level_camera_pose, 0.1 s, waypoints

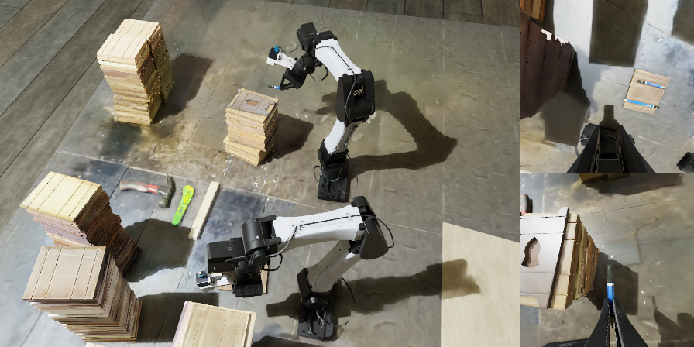R 75 968 1139, -56 82 12, 33 8 94, 7. L -49 1004 423, -16 99 -2, -15 0 99, 23. Camera 1193, 0 79 62, 100 0 0
R519742535444582512533508594007 L488751356484599498485500599023

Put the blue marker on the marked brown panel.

R511725512441581500505504600000 L488751356484599498487500599024
